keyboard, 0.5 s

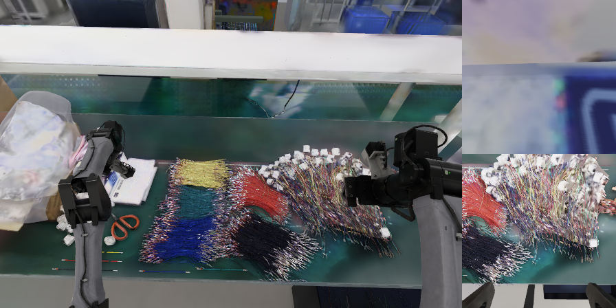R 344 518 339, 2 89 46, 100 -1 -3, 92. L -512 764 606, -58 81 9, -11 4 -99, 39. Camera 820, 1 74 68, 100 -2 0

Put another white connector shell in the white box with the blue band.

L> d16 r33 s4 i1 j10
